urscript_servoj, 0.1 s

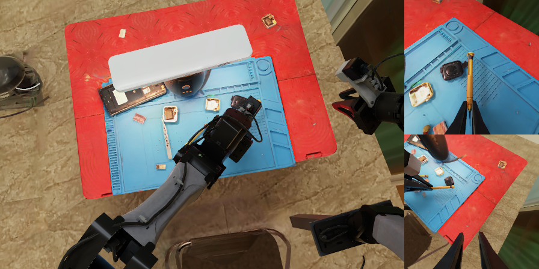R joints -19 68 52 -49 -29 -48, 281 -315 146, 50 36 -79, 58 -82 0, 26. L joints -54 116 72 -5 0 -1, 305 -102 35, 38 -52 -76, -81 -59 0, 9. Camera 140 37 817, 22 -6 -97, -27 -96 0
servoj([-0.3372, 1.1875, 0.9107, -0.8585, -0.5139, -0.8335]) # right
rq_move(183) # right
servoj([-0.9388, 2.0293, 1.2644, -0.0861, 0.0035, -0.0136]) # left
rq_move(229) # left

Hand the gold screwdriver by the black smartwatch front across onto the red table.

servoj([-0.2578, 1.2694, 0.9762, -0.9696, -0.5811, -0.9056]) # right
rq_move(184) # right
servoj([-0.9324, 1.9614, 1.2666, -0.0446, 0.0619, 0.0372]) # left
rq_move(246) # left
